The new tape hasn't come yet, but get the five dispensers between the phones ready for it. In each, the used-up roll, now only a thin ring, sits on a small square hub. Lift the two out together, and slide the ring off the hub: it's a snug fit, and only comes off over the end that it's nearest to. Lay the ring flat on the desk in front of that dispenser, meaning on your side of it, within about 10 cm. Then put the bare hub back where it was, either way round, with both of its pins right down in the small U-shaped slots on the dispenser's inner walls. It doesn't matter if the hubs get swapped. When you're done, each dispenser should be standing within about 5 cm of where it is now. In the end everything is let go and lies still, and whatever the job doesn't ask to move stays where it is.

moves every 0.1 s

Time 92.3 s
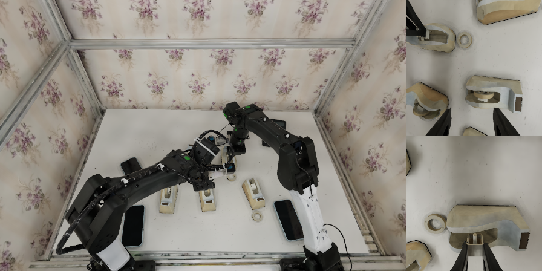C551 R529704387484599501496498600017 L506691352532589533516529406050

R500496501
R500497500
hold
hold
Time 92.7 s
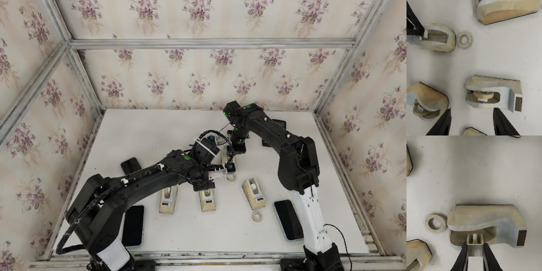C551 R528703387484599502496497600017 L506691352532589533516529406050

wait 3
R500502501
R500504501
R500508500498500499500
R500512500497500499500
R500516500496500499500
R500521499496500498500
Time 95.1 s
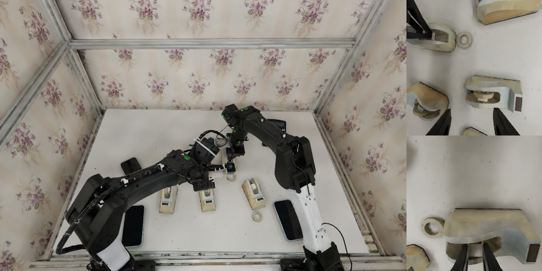C551 R529707387485599498496501600017 L506691352532589533516529406050

R499503499
R499502499500500500514 L500504499499500501494
R499501500500500500513 L501509498498500502494
R500500499500500500509 L500515498496500503500
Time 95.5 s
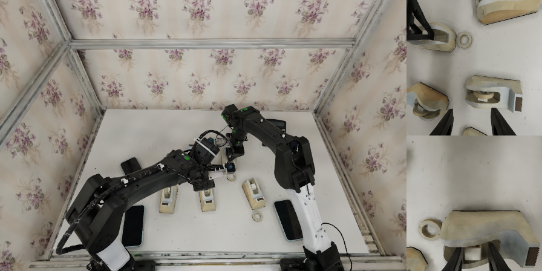C551 R528708388485599499496501600029 L506691352531589533516529406044

R502497498 L500522498495500505500
R501493499501500500500 L499523498495500505500
R501489499 L499519498495500504500
R500476500504500502500 L499512499497500503500
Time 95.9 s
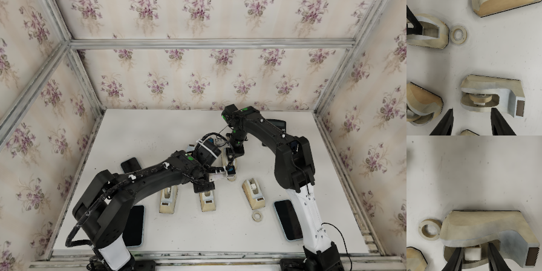C551 R528708388485599499496501600029 L505696352528591530515526405044

R500464501507500503500 L500509498498500502500
R500450502510500505500 L500507499
R499436503513500506500 L500507499
R499436503513500506500 L500507499
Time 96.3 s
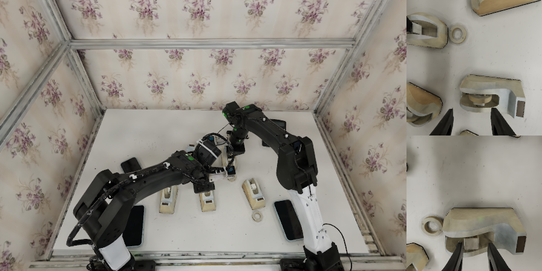C551 R528702388482598503496496600029 L505697352528591529515526405044

R499443502512500506500 L500507499
R501456499507502505528 L500505499
R502463497503503506528 L500503499
R504461492497509512515
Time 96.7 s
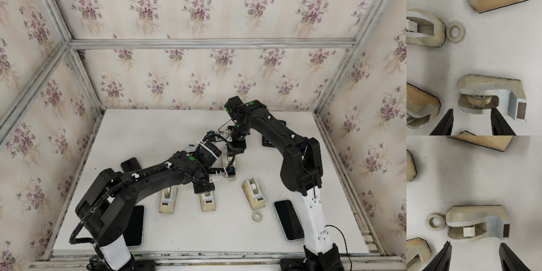C551 R527697388479598506496493600056 L505698352527592529515525404044

R504456488493515518500
R508451483486524526500
R510449478481530532500
R508451473477534536500
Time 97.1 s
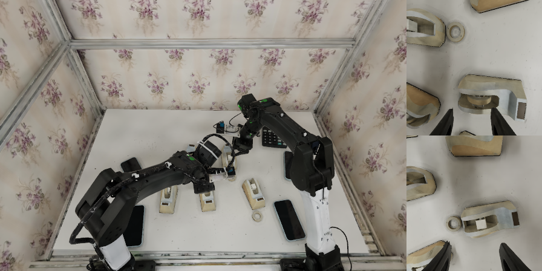C551 R530692385463593498515508599057 L505698352527592529515525404044

R502452474476535539500
R498453476476535541500
R496453479476535542500
R496456482477535543500
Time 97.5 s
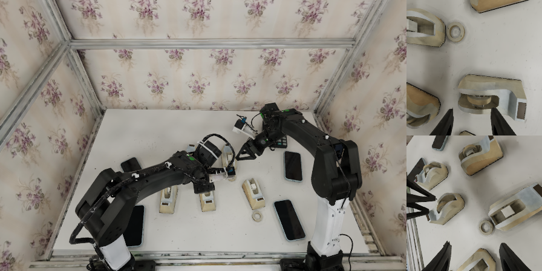C551 R535688374430571494543550575057 L505698352527592529515525404044

R497458485478535542500
R497462488481533541500
R498463493484530539500
R499463498487528537500
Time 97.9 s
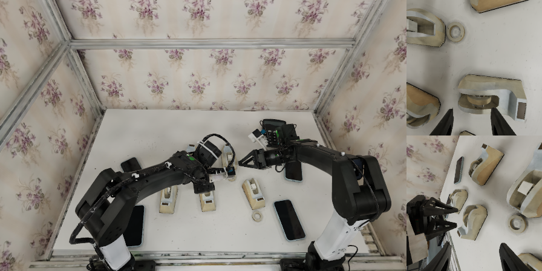C551 R536689365411544508544581538057 L505698352527592529515525404044

R500463502489526535500
R502461503491526534500
R504461502491527533500
R507460500492527533500
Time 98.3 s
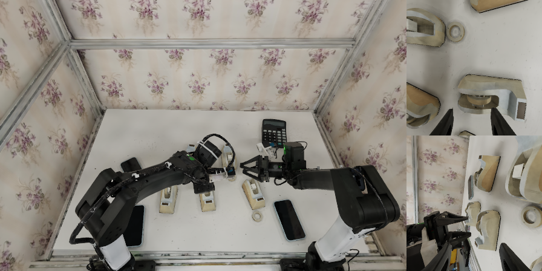C551 R536690362406526523529595511057 L505698352527592529515525404044

R509459499492528533500
R509459502495526529500
R508463504497524525500
R506462507503517518500
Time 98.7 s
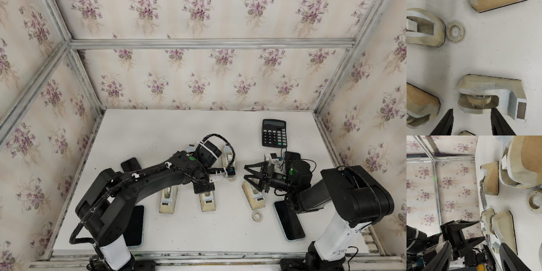C551 R538690359409513541509599490057 L505698352527592528515525404044

R504460511509511512500
R504464511511508508500
R503473508510506505500
R502478506509505503500
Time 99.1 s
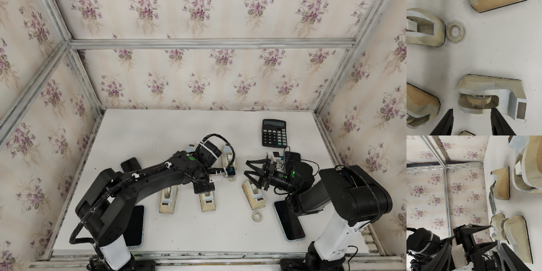C551 R538685361411506545502600492057 L505698352527592528515525404044

R502480504508504502500
R502483503507503502500
R501485501506502501500
R500489500505501501500
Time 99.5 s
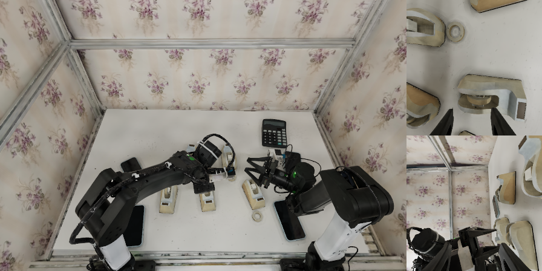C551 R539681362412502548501600497057 L505698352527592528515525404044

R500494499
hold
hold
hold
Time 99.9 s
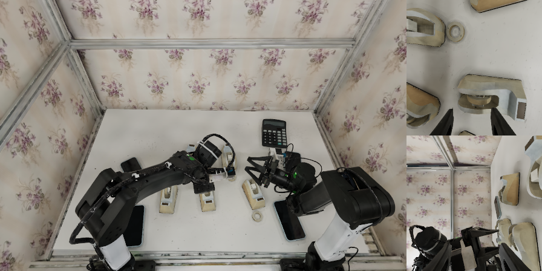C551 R539680361413501548500600499057 L505698352526592528515525404044

hold
L499500501
L498500502
L498503502499500501500
L497507502498500501500
L497514501497500503500
L497518500496500504500
L497519499496500504500
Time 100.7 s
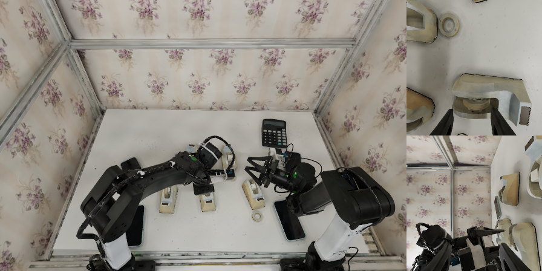C551 R539680361413501548500600499057 L504703351523594525515522404044

L497517499496500503500
L498513500497500502500
L498510500498500502500
L499507500
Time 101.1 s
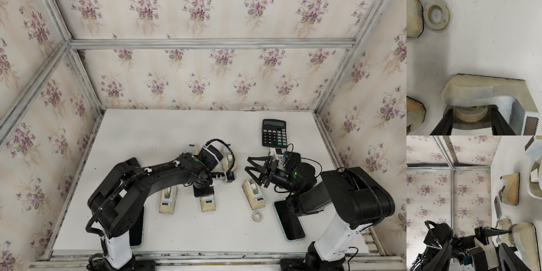C551 R539680361413501548500600499057 L503708351520596522514519403044

L499504501
L499501501
hold
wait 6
L500501501500500500486
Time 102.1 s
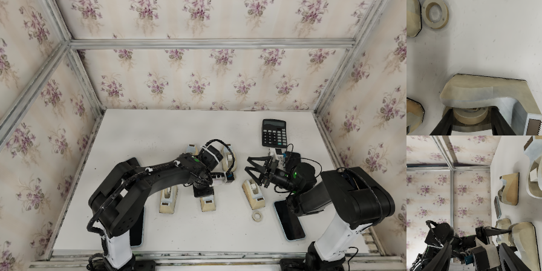C551 R539680361413501548500600498057 L503708351520596521514519403044

L500501501500500500486
R498500498500499500500 L500501500499500500492
R495500496500498500500 L500501500499500500494
R491501491500495500500 L500498500500500500494
R486501487500492500500 L500496500500500499494
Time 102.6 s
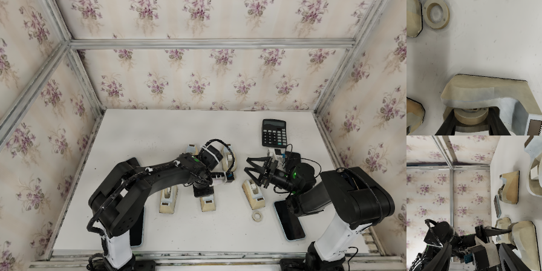C551 R538681361412501548500600498057 L503708351520596522515519403037

R481501482500489500500 L501487501502500498504
R479501478500487500500 L502478502504500496500
R476502476500486500500 L501463502506501493500
R475502476500485500500 L501447503508502491500
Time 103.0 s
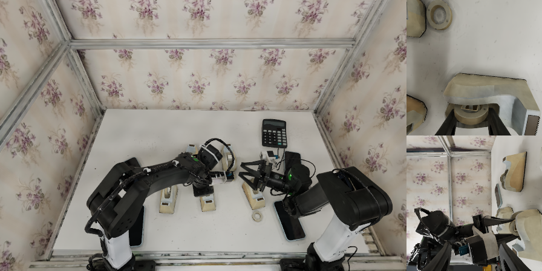C551 R531681355407501537501600498057 L503705351521595523515520403037

R470502476501485500500 L494437503503508493500
R466503477501485500500 L488436502497514495500
R459502481501487500500 L483442500488520500500
R454499486501489501500 L478450492481526504500
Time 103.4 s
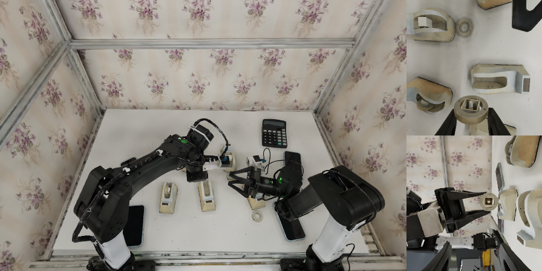C551 R520682346402502521501600497057 L499687357527594521507520402037

R451495496502493501500 L483466483479526507500
R450496503501496501500 L487482474478523508500
R462498510 L492494469482516506500
R473501512 L496494473488511503500
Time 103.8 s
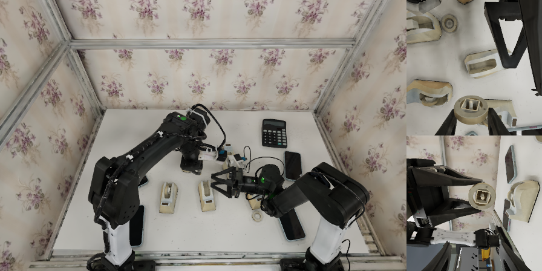C551 R506680343401500512500600501057 L496682357523597503490505401037

R485503511498504499500 L500493479493507500500
R490504510498503499500 L503491487496504499500
R493503507 L504491491498503498500
R494502506 L504491492498502498500
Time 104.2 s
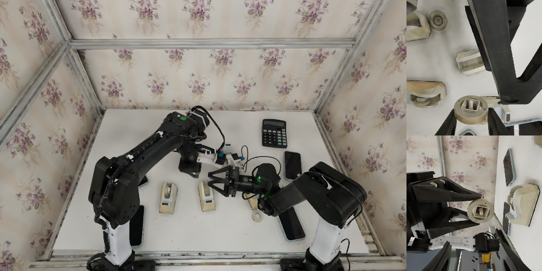C551 R504680345401501514501600499057 L494682353521598498487500401037

R495501505 L505491493499502497500
R495501505 L504491495499502498500
R495501505 L503493496
R496501504 L502495497
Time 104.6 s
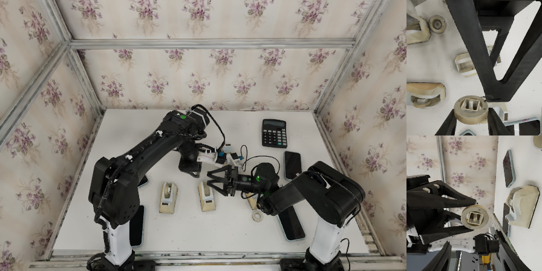C551 R503680346401501515501600499057 L495680352523597496485499401037

R497501502 L501498498
hold
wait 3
R502500502
R504500503
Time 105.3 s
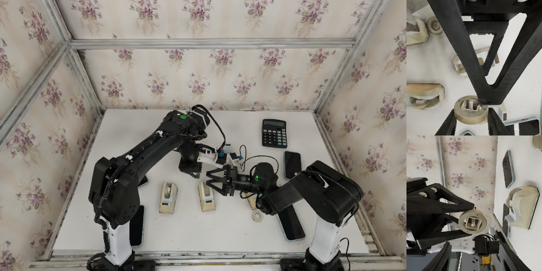C551 R502681346401502515501600498057 L495680352523597495485499401037

R505500504
R505500503
R505499503
R504499502
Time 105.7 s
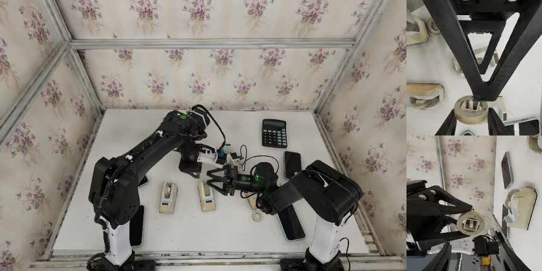C551 R503681347401502516502600498057 L495680352523597495485499401037

R503498500 L502499499
R502498500 L505499498
R502498500 L509499495
R502498500 L512499493
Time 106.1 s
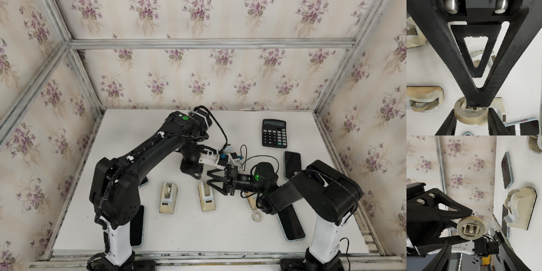C551 R503682347401502516502600498057 L497680350522597495483499401037

R502498500 L514499493
R501498499 L514500494
R501498499 L511500496501497499500
L509500498501496499500
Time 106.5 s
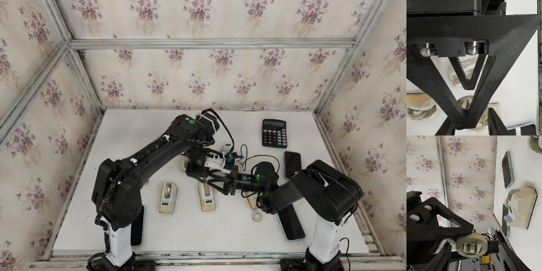C551 R504681347401501515501600498057 L501680347523597494482498402037

L506500500501496500500
L504500500501497500500
L502500501501497500500
L501500502501497500500
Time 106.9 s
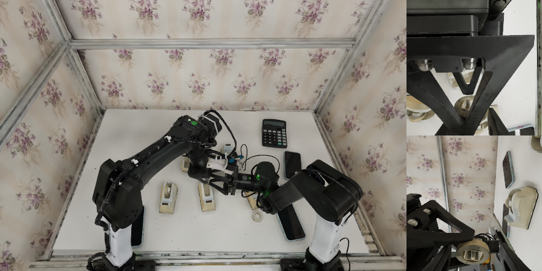C551 R504681347401501515501600499057 L503680347523597494483498402037

L500500503
L500500502
L500500502
L499500502
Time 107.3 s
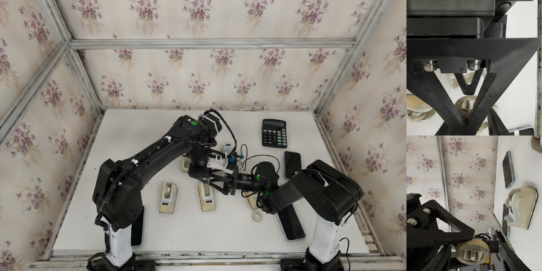C551 R504681347401501515501600499057 L503680347523597495484499401037

hold
hold
hold
hold
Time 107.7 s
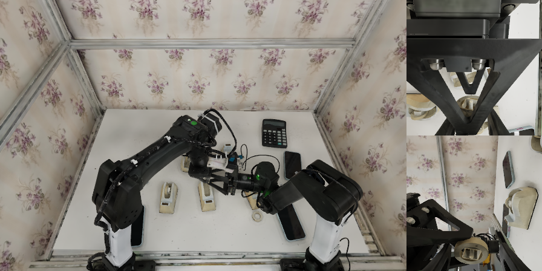C551 R504681347401501515501600499057 L503680347524597496485500401037

L499502499
L499502499
L499502499
L499502499
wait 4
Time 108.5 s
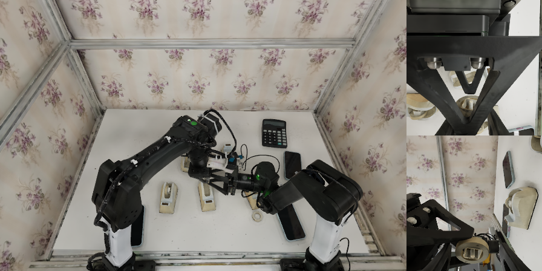C551 R504681347401501515501600499057 L503680347523597496485500401037

R500500500500501500469
R500501500500501500469
R500500500500500500483
R500503500499500499490
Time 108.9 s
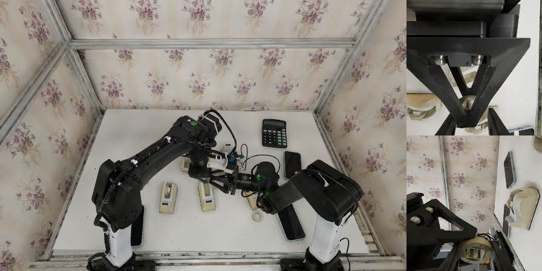C551 R504680347401500515500600500036 L503680347523597496485500401037

R500503499499500499490
R500503500499500499490
R500503500
R500503500
R500503500 L500500500500500500514
R500503500 L500500500499500500508
L495502502495500501500
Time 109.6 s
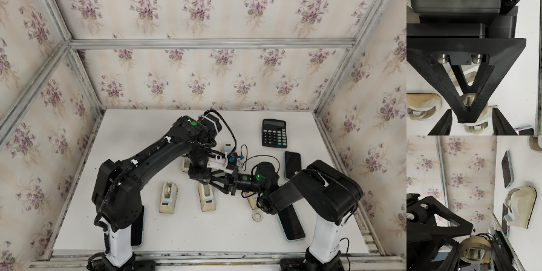C551 R504682347401502515502600498036 L503680347523597496485499401046

L490504504490500502500
R499497500 L492504504490501501500
R499497500 L495508503491501501500
R499497500 L498509498493502501500
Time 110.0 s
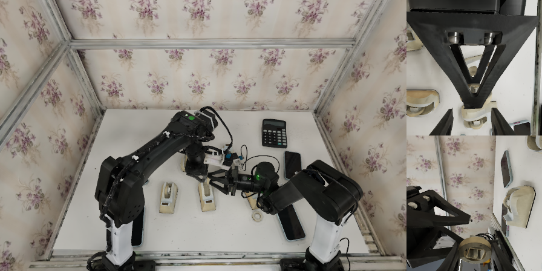C551 R504682347401502515502600497036 L500680348521597491486494401045

R499497500 L502506497495502500500
R499497500 L503505499496501499500
R500497500 L504505501497501499500
R500497501 L504505501497501499500
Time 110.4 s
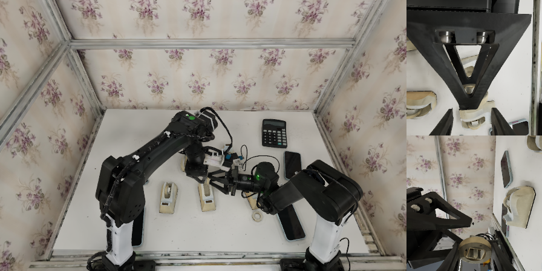C551 R504682347401502515502600497036 L500680348521597489485492401045

R500497500 L503505501
R499497500 L501503501
R500497500
R500497501
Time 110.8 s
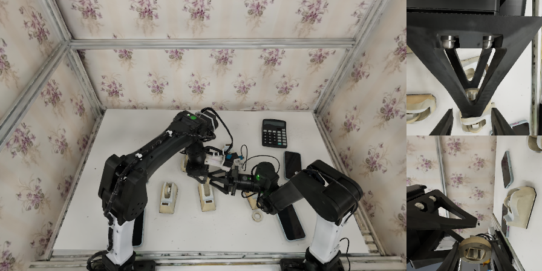C551 R504682347401502515502600498036 L501681348522597487484490402045

R500498501
hold
hold
L502500498500500500483
L504500497500500500483
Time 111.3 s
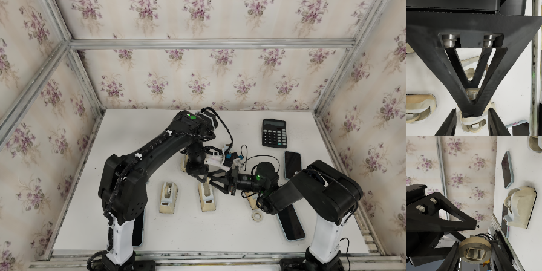C551 R504681347401502515501600498036 L501681348522597487484490402033

L507500495500500500491
L511500493
L509500494
L508500495
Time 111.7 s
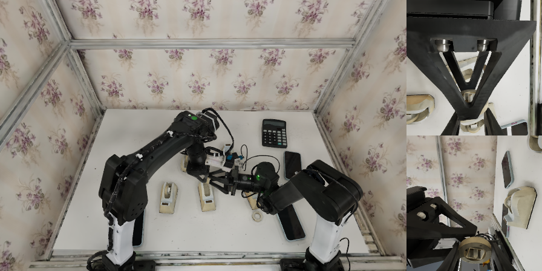C551 R504681347401502515501600498036 L501681347521597486484490402028

L507500497500499500481
L507500497500500500481
L508500497500500499490
L507500497500500499492
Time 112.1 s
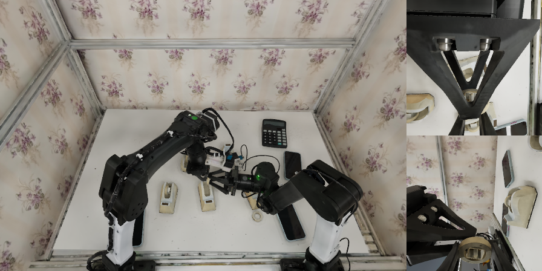C551 R504681347401502514501600498036 L501681347521597487485490402017

L507500497500500499492
L507500497500500499493
L507500497
L507500498
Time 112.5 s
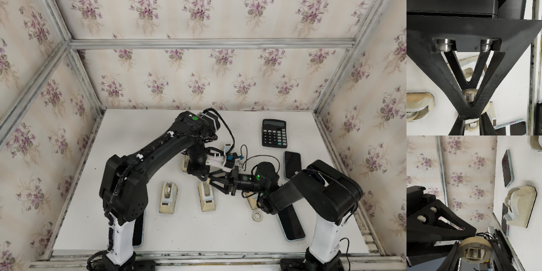C551 R504681347401502514501600498036 L501681347520597487486490402017

R500499502 L506500498
R501499502 L505500498
R505499501 L502500498
R508499500 L499500499
R513499499 L494500499
R518499497 L488500499
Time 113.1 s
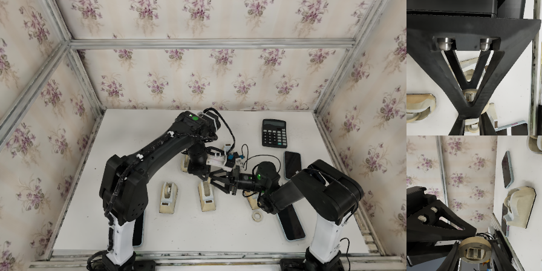C551 R505681347401501514501600499036 L502681348521597488486491401017

R524499494 L479501499
R528500492 L470501500499500501490
R528501488502500494490 L459506506501493503490
R525500485504499488490 L453509513502487504490
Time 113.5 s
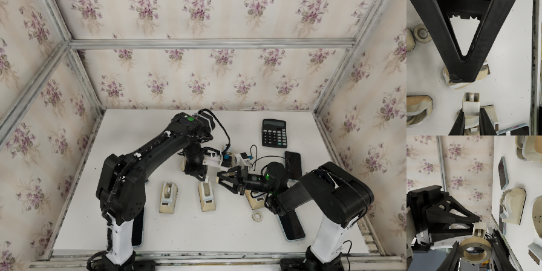C551 R512682348402503518503600498036 L500683348524596486486489402017

R512507475504497478490 L457516523505479504490
R504523469501496468490 L463522533508472503490
R496542467498498456490 L467532537510467504490
R490550466497499448490 L470537538511465504490
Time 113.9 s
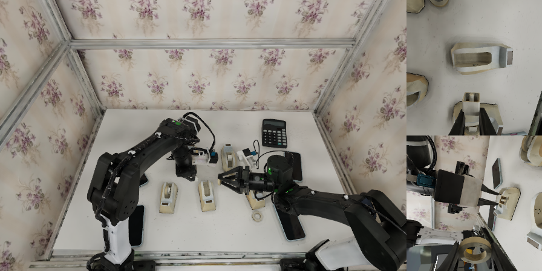C551 R513675342403518519520597512036 L490692353524597490509488401017

R490555464498501440490 L477541533511468503490
R495557462500503434490 L482543529512471502490
R504559464503504432490 L486543524511476502490
R514562470504506432490 L488543521510481502490
